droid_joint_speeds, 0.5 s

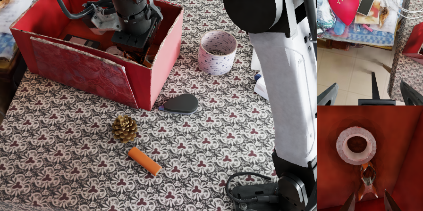R joints 39 120 92 -60 12 -26, 336 -81 40, 16 -13 -98, 89 -42 20, 39. L joints 12 76 98 -84 5 11, 270 356 302, 47 1 -88, 1 -100 -1, 92. Camera -170 -71 555, 58 -5 -82, -9 -100 0

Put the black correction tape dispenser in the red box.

[-0.12, -0.51, 0.16, -0.45, -0.34, -0.26, 0.47, 0.00, 0.00, 0.00, 0.00, 0.00, 0.00, 0.00]
